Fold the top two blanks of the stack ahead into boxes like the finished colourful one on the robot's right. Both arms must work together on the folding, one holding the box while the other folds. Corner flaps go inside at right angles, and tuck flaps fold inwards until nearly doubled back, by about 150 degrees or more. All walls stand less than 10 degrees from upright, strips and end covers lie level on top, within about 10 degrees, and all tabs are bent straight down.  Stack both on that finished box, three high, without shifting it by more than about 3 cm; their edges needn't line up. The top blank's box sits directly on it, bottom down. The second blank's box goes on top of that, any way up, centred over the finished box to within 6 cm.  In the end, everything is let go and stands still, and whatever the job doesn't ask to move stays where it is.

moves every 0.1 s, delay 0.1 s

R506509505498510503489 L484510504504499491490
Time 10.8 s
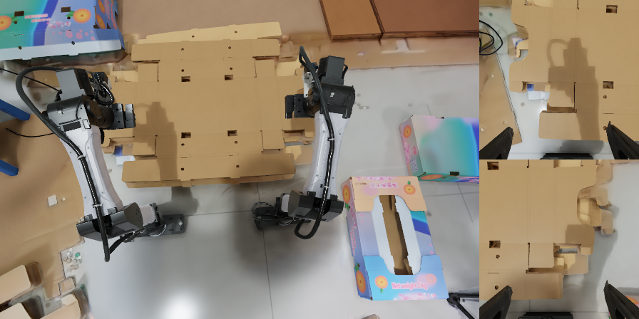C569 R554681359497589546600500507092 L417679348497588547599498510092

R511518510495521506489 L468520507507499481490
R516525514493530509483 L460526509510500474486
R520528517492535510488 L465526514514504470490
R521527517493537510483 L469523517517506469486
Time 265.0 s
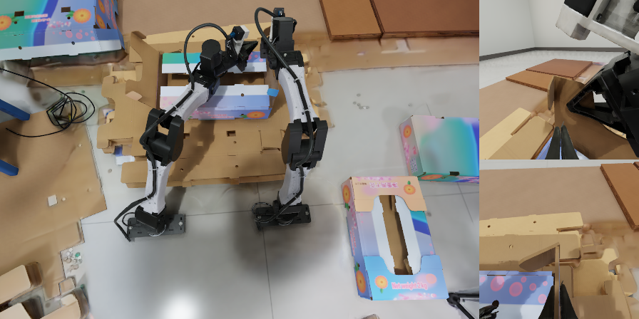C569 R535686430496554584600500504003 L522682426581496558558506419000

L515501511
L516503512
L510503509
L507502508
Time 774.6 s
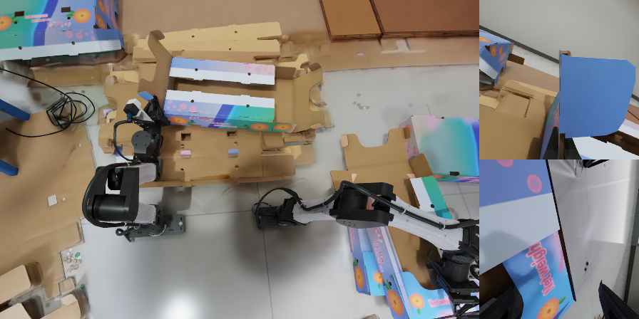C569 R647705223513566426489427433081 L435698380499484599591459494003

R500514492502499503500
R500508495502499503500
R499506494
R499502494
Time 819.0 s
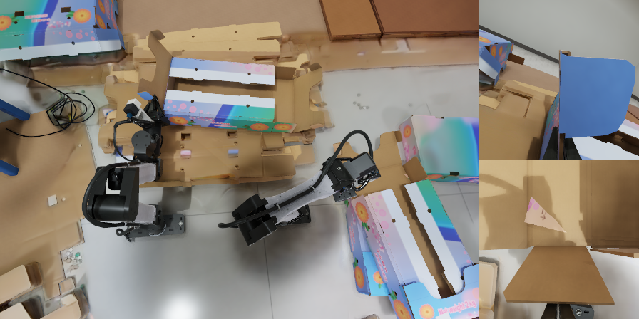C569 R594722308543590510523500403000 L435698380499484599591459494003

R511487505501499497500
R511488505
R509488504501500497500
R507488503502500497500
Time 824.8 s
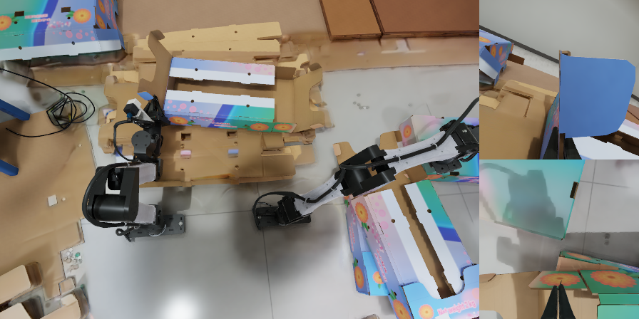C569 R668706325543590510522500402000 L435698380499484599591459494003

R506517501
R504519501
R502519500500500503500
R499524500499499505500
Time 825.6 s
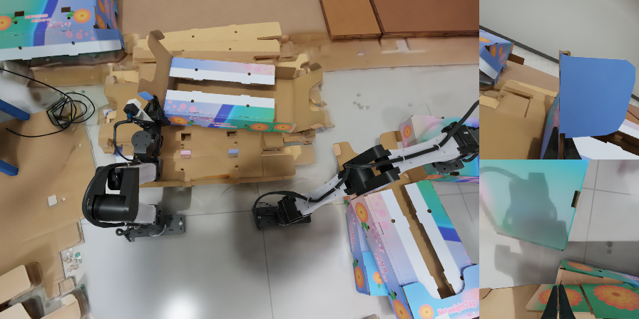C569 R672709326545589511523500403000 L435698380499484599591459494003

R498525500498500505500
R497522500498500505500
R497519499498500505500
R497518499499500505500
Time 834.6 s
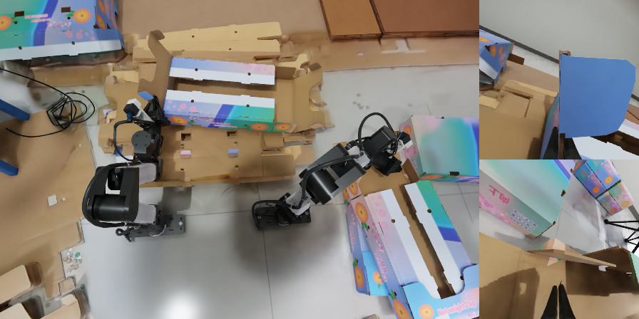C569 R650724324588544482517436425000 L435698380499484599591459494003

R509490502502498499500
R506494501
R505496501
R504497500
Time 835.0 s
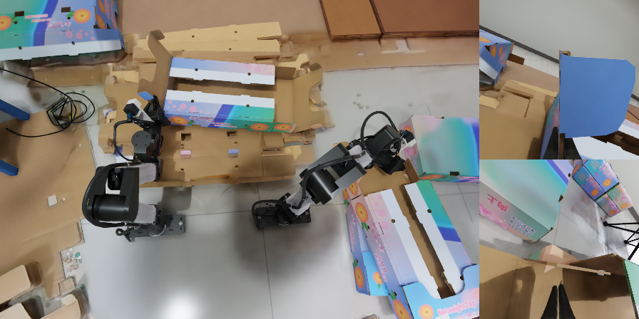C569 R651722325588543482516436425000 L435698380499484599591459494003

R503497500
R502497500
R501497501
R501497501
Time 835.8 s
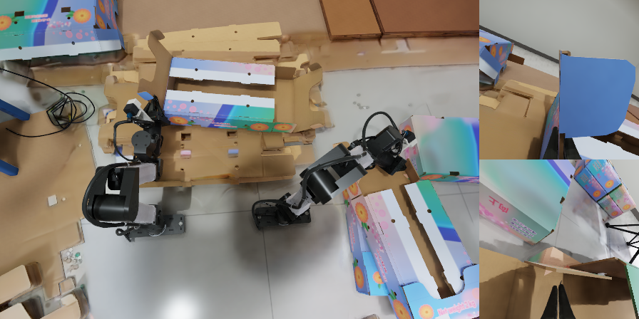C569 R652722325588544484518437425000 L435698380499484599591459494003

R500498500
R500498499
R500498500
R500498500
R500498499
R500498500
R500498500
R499498500
R502498500
R504497501
R507497501
R508499501
R507503501
R507507502
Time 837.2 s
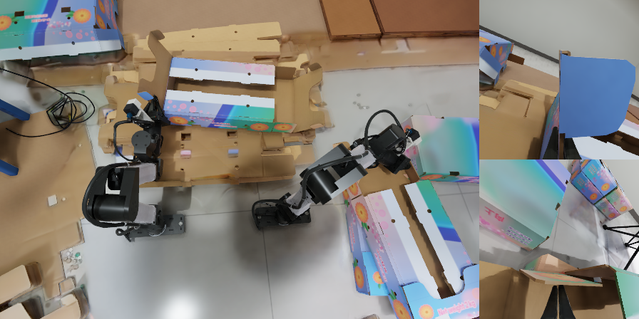C569 R655718325589542484516438424000 L435698380499484599591459494003

R508510502498499502500
R508512503498499503500
R508513503498499503500
R509511504499499503500
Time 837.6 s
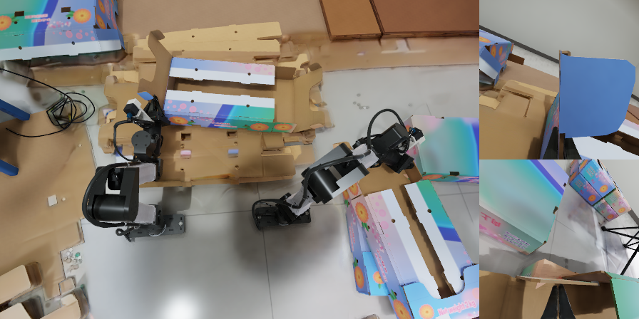C569 R657717326590541484515437424000 L435698380499484599591459494003

R506511503498499503500
R504512502498499503500
R502514502498499503500
R501515502498499504500
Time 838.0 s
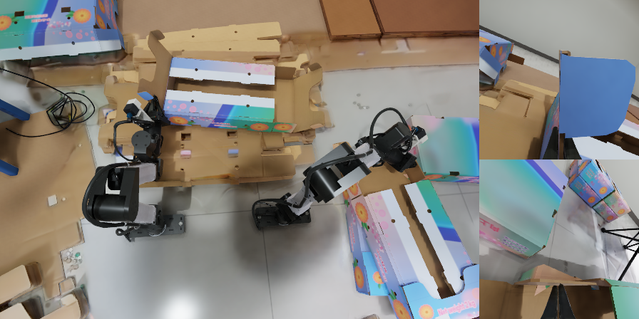C569 R658716326590541484515437424000 L435698380499484599591459494003

R501515501498499504500
R501514502499499503500
R501512501499499503500
R500507500
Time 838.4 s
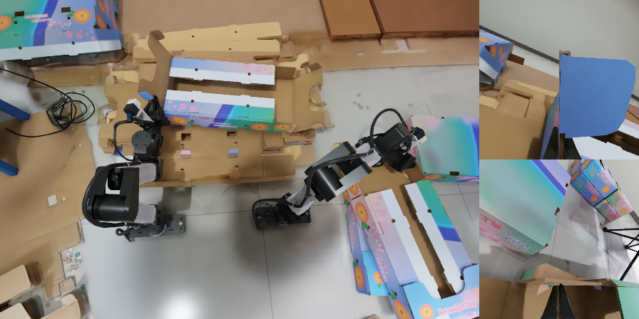C569 R658719326589543484517437424000 L435698380499484599591459494003

R500503500
hold
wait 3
R487499503499500500514
R474497506497501500505
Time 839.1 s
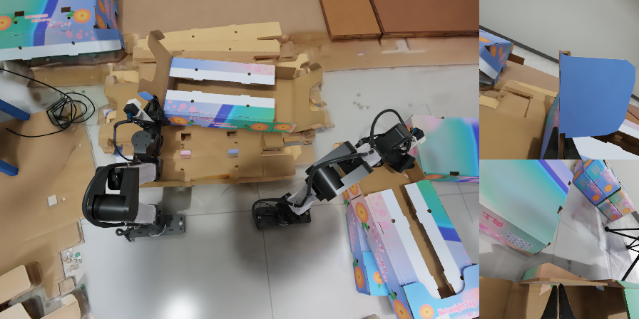C569 R658720327589544484518437425002 L435698380499484599591459494003

R471491516494503499500
R473482527493504497500
R485479520496505495507
R492472522496507492508
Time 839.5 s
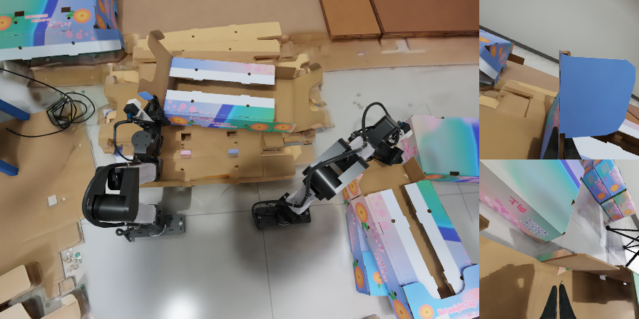C569 R650721333587546482523431431001 L435698380499484599591459494003

R490477525493508494507
R490484522494507495500
R488486524493507494509
R486486525490509494508
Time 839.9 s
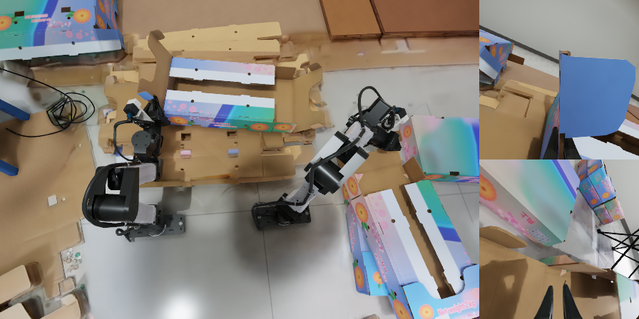C569 R647716342587543476520425437010 L435698380499484599591459494003

R488488522493507494500
R487489525493508492511
R484489526489509492511
R488490523493508491505
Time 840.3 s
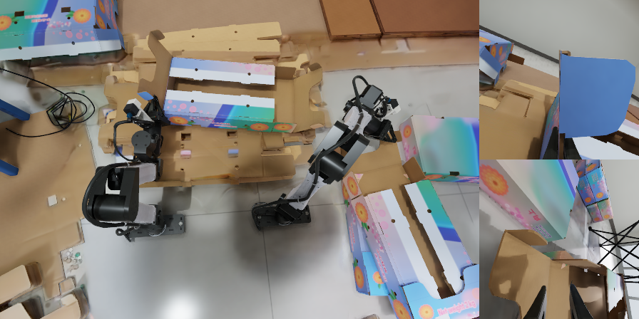C569 R643715350585540466520416450023 L435698380499484599591459494003

R486491528494507489511
R485488528493508489511
R489489527497506487505
R495501521504504485500
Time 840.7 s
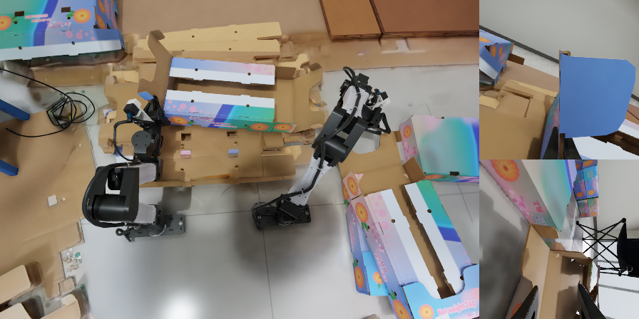C569 R637715358582534454519408467036 L435698380499484599591459494003

R500507509504504487500
R502503504502503490500
R502506503500502492506
R502506503499501493506
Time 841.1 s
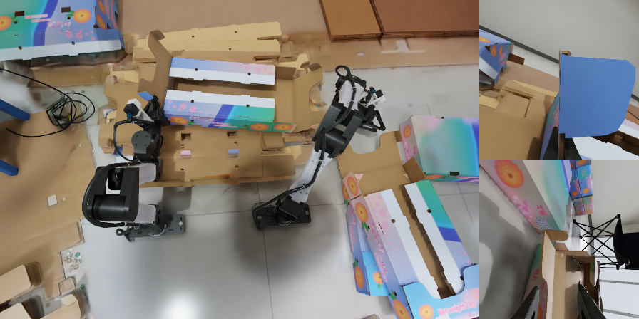C569 R636719361582529451512407466038 L435698380499484599591459494003

R501506503498500493500
R501504502499500494500
R501502502498500495500
R501502502498500495500
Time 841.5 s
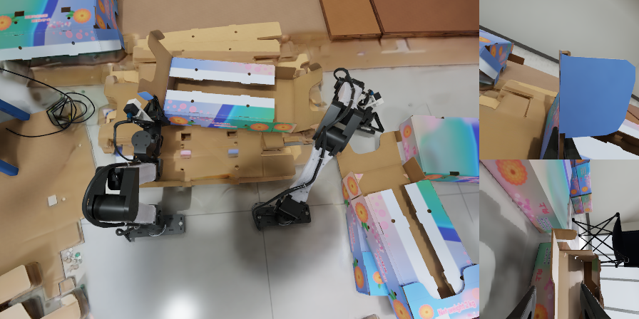C569 R636722361582526449510406468042 L435698380499484599591459494003

R501504503498500495500
R501505503498499495500
R501505503498499494500
R501502503498499495500
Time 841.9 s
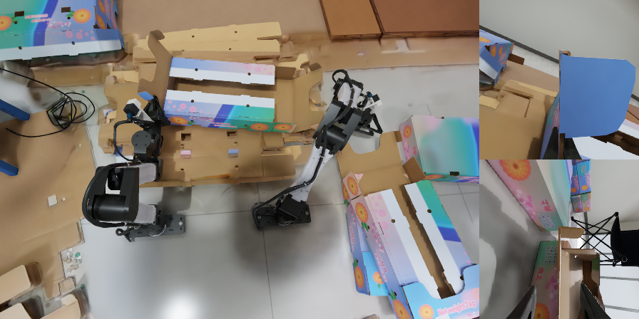C569 R636725360581525447510405471042 L435698380499484599591459494003

R501500503499499495500
R501497504500499495500
R501495504500499495500
R501496504500498495500
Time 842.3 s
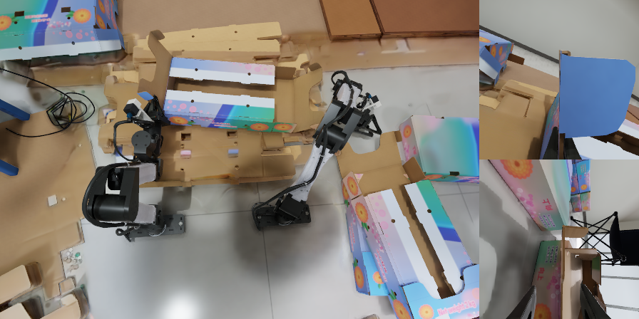C569 R636726360581524446509405471042 L435698380499484599591459494003

R501497503500498496500
R500498501499499497500
hold
hold
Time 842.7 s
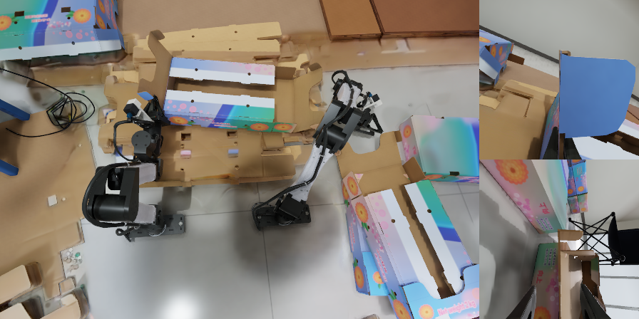C569 R637725361582521447506405471042 L435698380499484599591459494003

R499502501
R499502501
R498503500
R498502500
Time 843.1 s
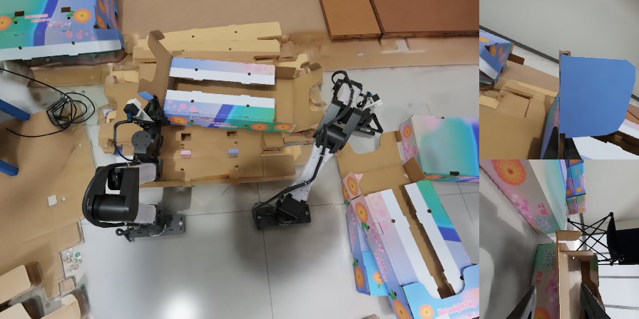C569 R637725361582520447505404471042 L435698380499484599591459494003

hold
hold
hold
hold
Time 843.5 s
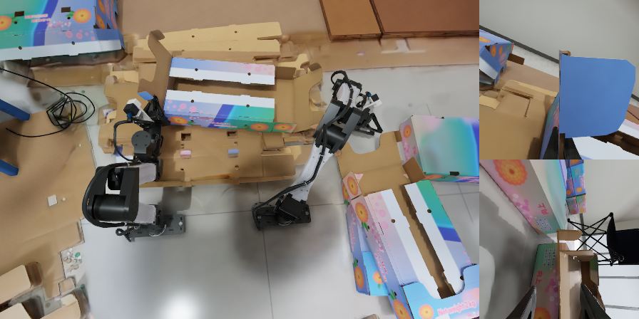C569 R637725361583520447505404471042 L435698380499484599591459494003

R508503494
R515505489
R513498489497500502500
R515485485496500502496
R518479488
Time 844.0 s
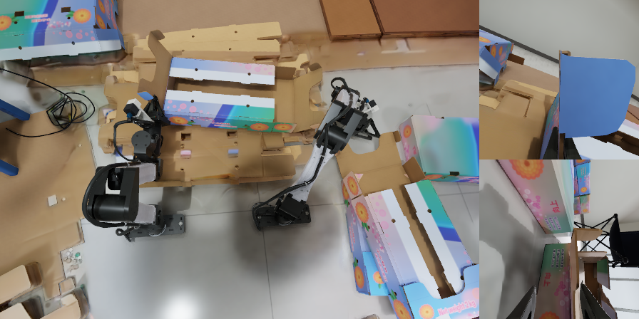C569 R639733360583521448507404473041 L435698380499484599591459494003

R517477487
R512477489
R510478490497500501489
R510479493500500499489
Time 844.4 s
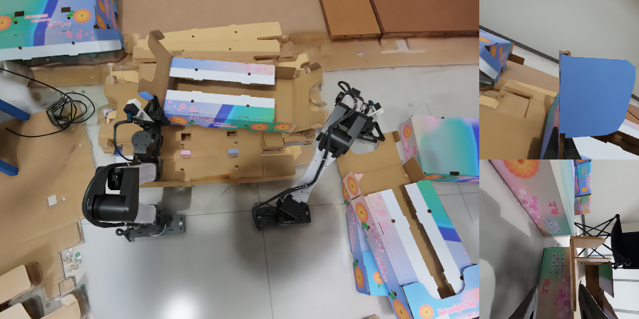C569 R643733357583521448508404473036 L435698380499484599591459494003

R511479492501500499495
R512478491
R512478491
R512479491
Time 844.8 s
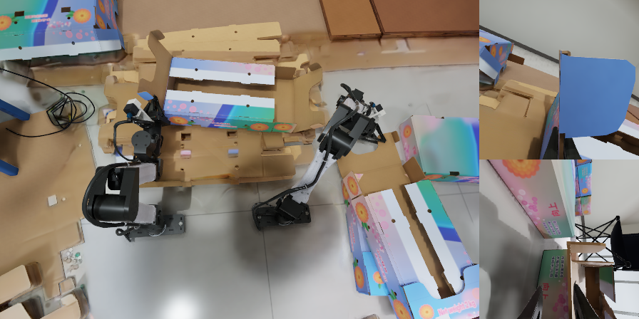C569 R645734356583521448508404473028 L435698380499484599591459494003

R509479493
R506478495
R505478497503501498500
R504478498504501497472
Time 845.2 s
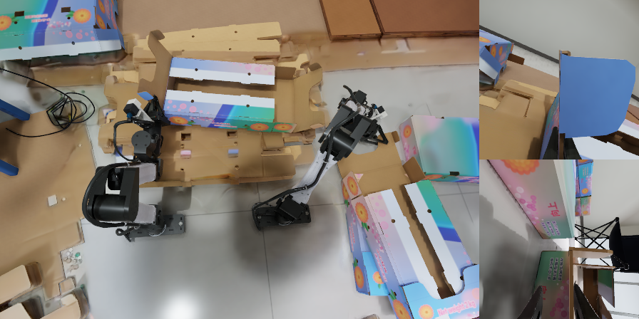C569 R647734354583521448509403476028 L435698380499484599591459494003

R505478498504501497472
R505478498505501497492
R504492501507500500500
R503495501505500500500
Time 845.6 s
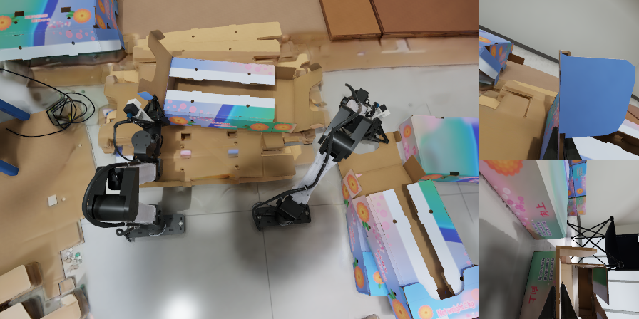C569 R647729354583519447507403476003 L435698380499484599591459494003

R503496501504500500500
R502497501
R502497501
R501498501
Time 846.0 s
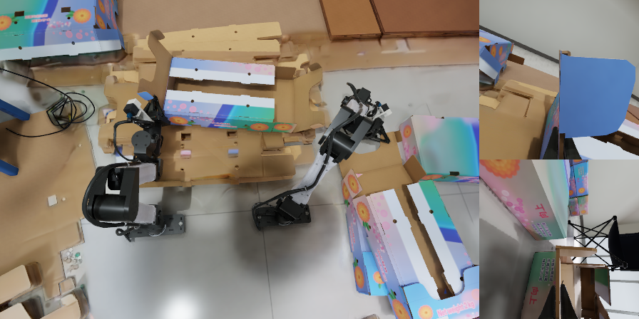C569 R648729353583521448507404473003 L435698380499484599591459494003

hold
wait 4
R500492500505500501498
R500484498510500502498
R501477497515499502498
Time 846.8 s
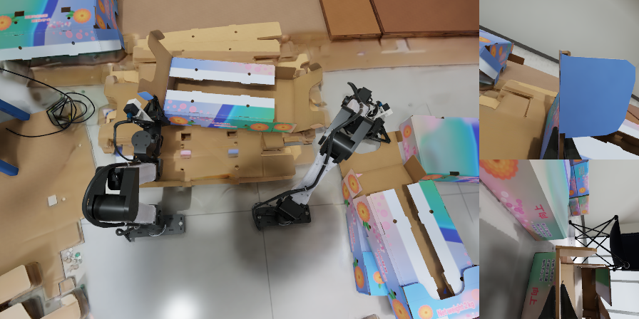C569 R648728353583523448508405470003 L435698380499484599591459494003

R500473496516499502498
R498475495515499503498
R497480495513499504498
R497482496513499505498
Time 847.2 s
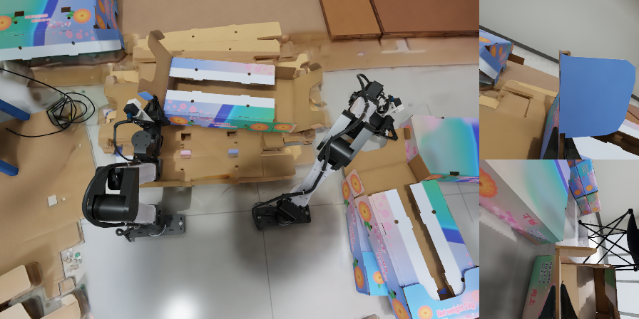C569 R649719352582534454510413452003 L435698380499484599591459494003

R498480496515500505498
R498477497516500504498
R498475498518500503498
R498476499518500504498
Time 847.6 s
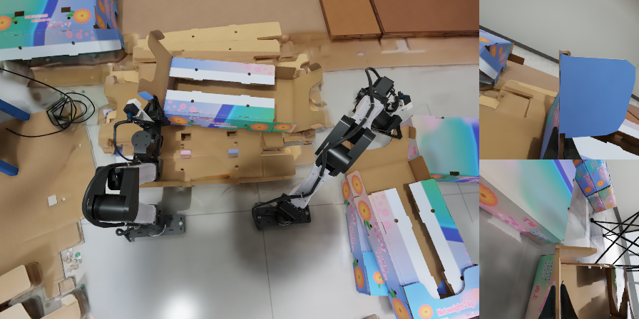C569 R649712351580546462515423438003 L435698380499484599591459494003

R497477500519500504498
R497486502513500503498
R497495503507500502498
R497501502
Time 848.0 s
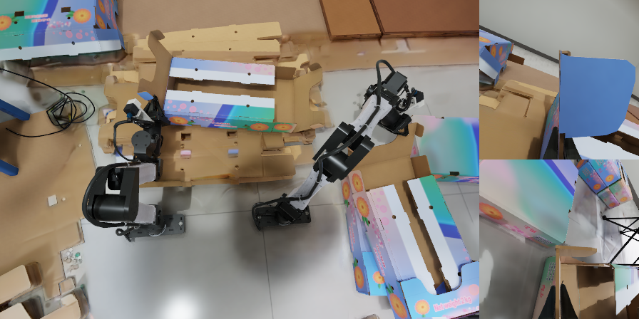C569 R649705350578554470517435426003 L435698380499484599591459494003

R498502501
R498502500
R498501500
hold
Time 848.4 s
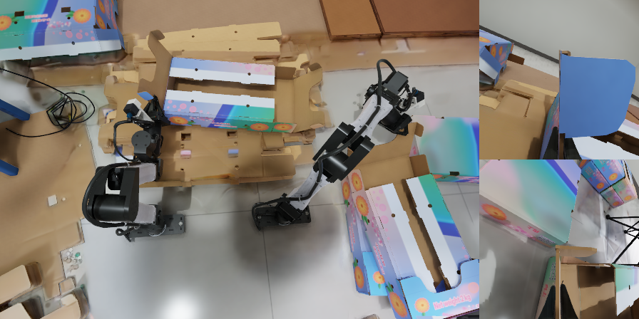C569 R649705351578556472518437424003 L435698380499484599591459494003

hold
R499502499
R499502499
R500502499
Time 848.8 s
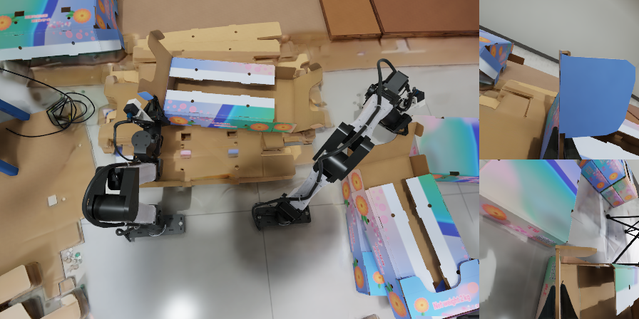C569 R648705350578556472517438424003 L435698380499484599591459494003

hold
hold
hold
R500508501
R500514502
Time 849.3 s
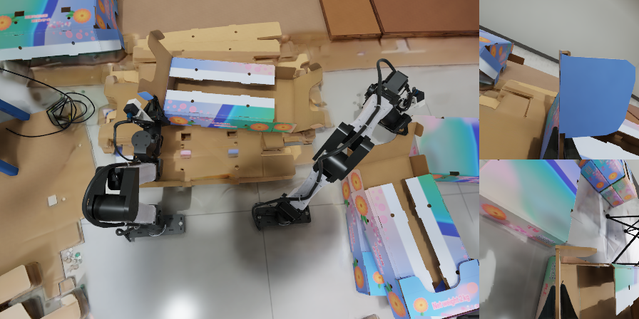C569 R648705350578556471517437424003 L435698380499484599591459494003

R499518506
R498521509
R496520515
R496515519501500501498
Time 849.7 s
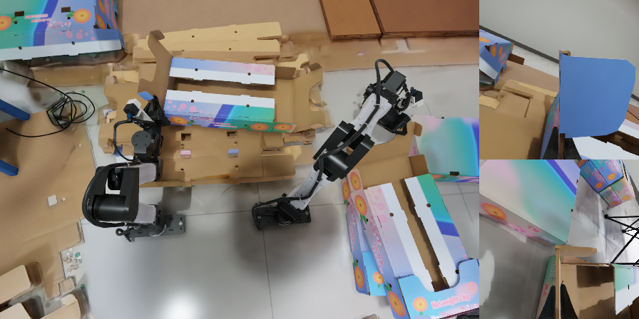C569 R648706352578555470516436425003 L435698380499484599591459494003

R498506513505500501498
R500499506509500502498
R502495500512499502498
R502491498514499502498
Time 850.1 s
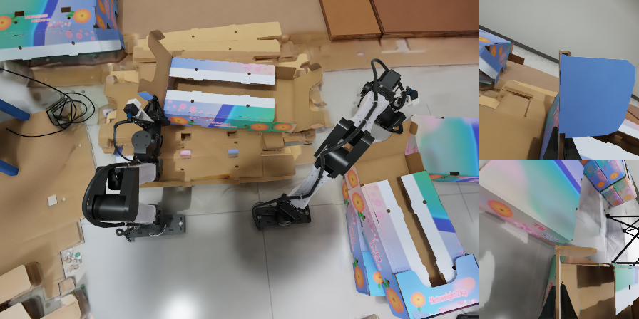C569 R647709354577556470517436425003 L435698380499484599591459494003

R501487495515498503498
R500485493515498503498
R500488493515498503498
R500491493514498503498
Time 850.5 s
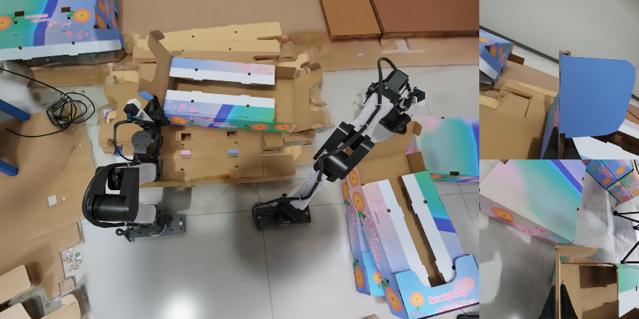C569 R648705352576560475517444419003 L435698380499484599591459494003

R500493492513497503498
R499492491513497503498
R499491490512497503498
R500491489511497503498
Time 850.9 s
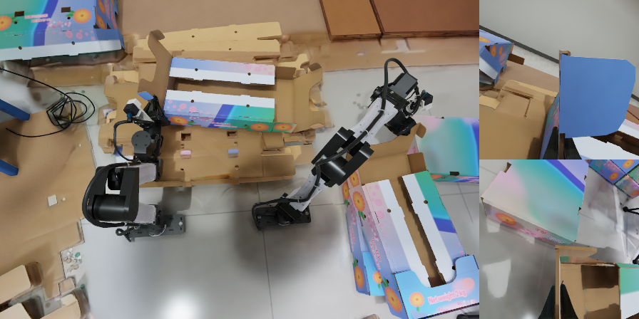C569 R649703349575564482518454413003 L435698380499484599591459494003

R500492489511498503498
R500493488511498503498
R500493488511497503498
R500493487511497502498
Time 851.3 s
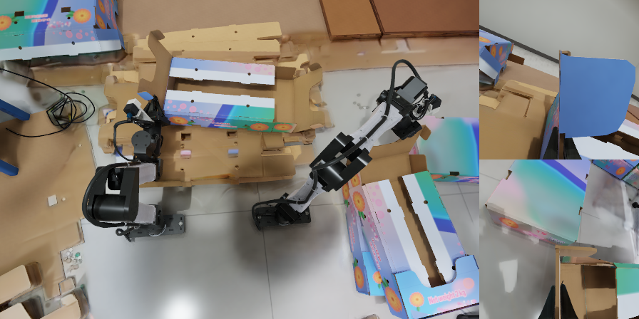C569 R650700346573567489520464409003 L435698380499484599591459494003

R500493486511498502498
R499494486510497502498
R499495487510497503498
R500496486509497503498
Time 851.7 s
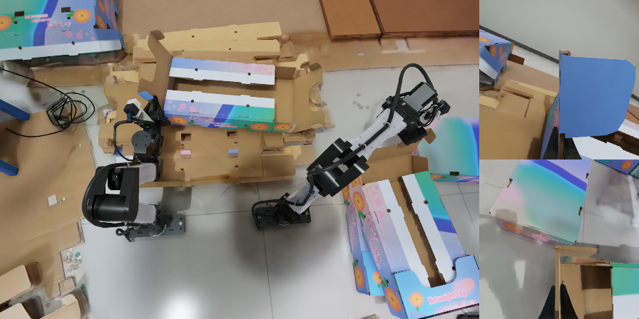C569 R650697343572569496520475405003 L435698380499484599591459494003

R499497487509497503498
R499498488508497502498
R498498489506497502498
R498498489506497502498
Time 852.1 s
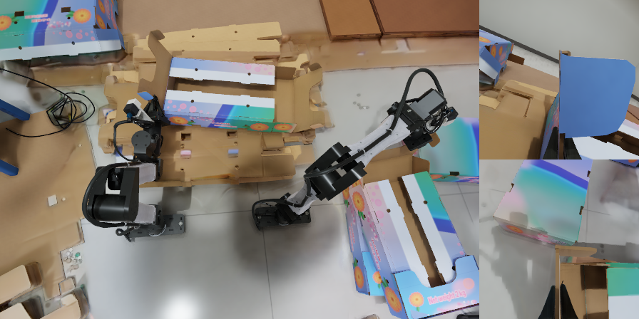C569 R651695339570571503520484403003 L435698380499484599591459494003

R498498489506497501498
R498498489506497501498
R498499491504497501498
R498500494502497501498
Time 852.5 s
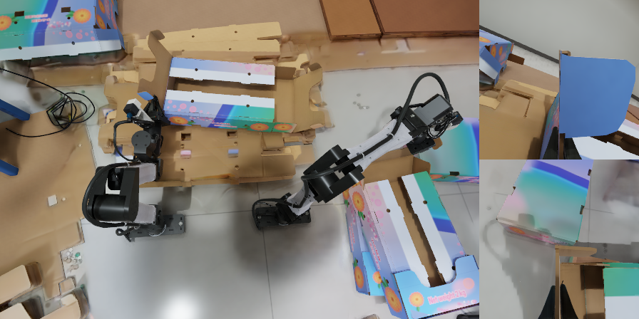C569 R652694337569572508520491403003 L435698380499484599591459494003

R497501496
R497501496
R497501496
R497501496
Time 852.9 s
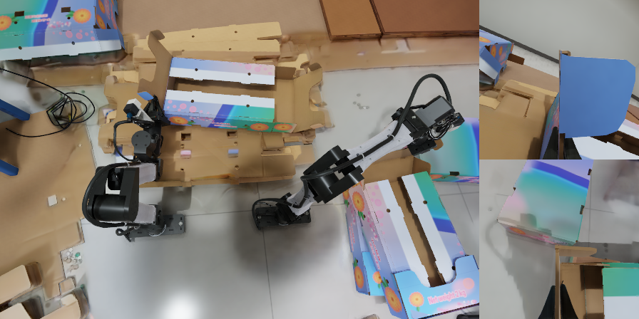C569 R652694336569572509521492402003 L435698380499484599591459494003

R498501497
R499501498
hold
hold
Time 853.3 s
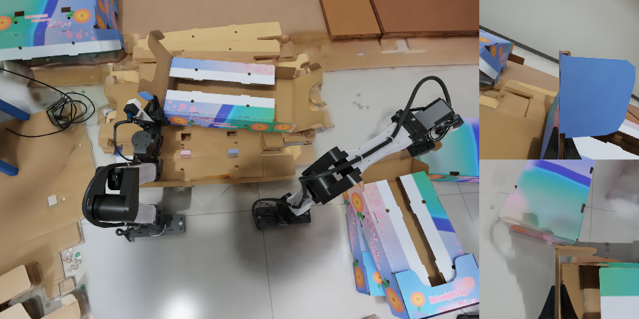C569 R651695336568572510522493403003 L435698380499484599591459494003

hold
hold
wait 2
R501498496504500500498
R502497491507500501498
